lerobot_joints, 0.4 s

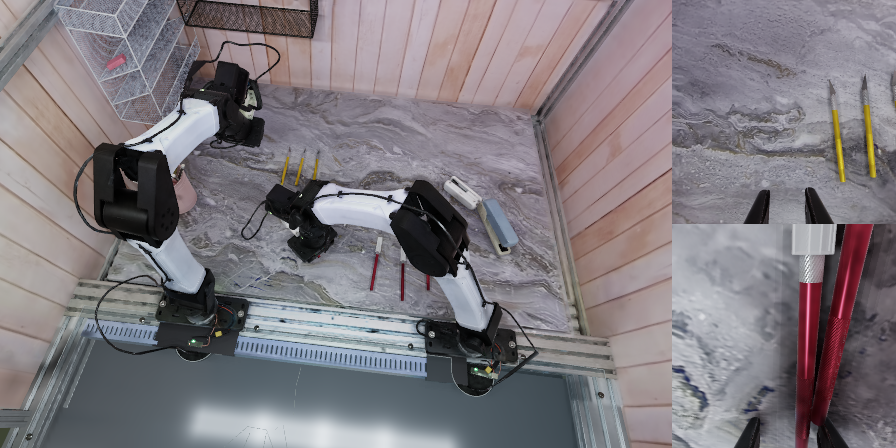R joints 67 125 94 -57 0 18, 167 74 13, 0 1 -100, 75 -66 -1, 29. L joints -7 95 74 -41 -1 0, 405 260 143, 48 -4 -88, -11 -99 -1, 20. Camera -192 -1 850, 47 3 -88, 11 -99 2
{"right_j1.pos": 66.7, "right_j2.pos": 125.5, "right_j3.pos": 93.6, "right_j4.pos": -57.5, "right_j5.pos": 0.1, "right_j6.pos": 17.8, "right_grip.pos": 31, "left_j1.pos": -6.9, "left_j2.pos": 94.9, "left_j3.pos": 74.5, "left_j4.pos": -41.2, "left_j5.pos": -0.6, "left_j6.pos": 0.0, "left_grip.pos": 22}

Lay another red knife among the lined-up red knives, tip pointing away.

{"right_j1.pos": 66.7, "right_j2.pos": 125.7, "right_j3.pos": 93.8, "right_j4.pos": -57.3, "right_j5.pos": 0.1, "right_j6.pos": 17.8, "right_grip.pos": 0, "left_j1.pos": -6.9, "left_j2.pos": 94.9, "left_j3.pos": 74.5, "left_j4.pos": -41.2, "left_j5.pos": -0.6, "left_j6.pos": 0.0, "left_grip.pos": 23}
